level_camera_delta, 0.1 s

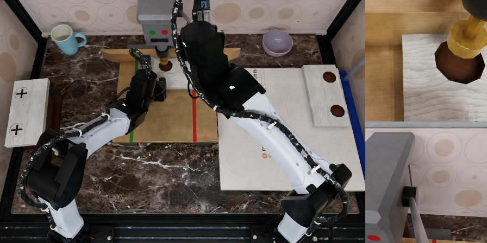R 24 533 467, -9 29 95, 100 2 9, 32. L -107 818 491, 14 56 81, 99 -10 -10, 61. Camera 942, -1 92 39, 100 1 0

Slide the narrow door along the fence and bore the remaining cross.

R499502503502501497468 L494490506504497499499
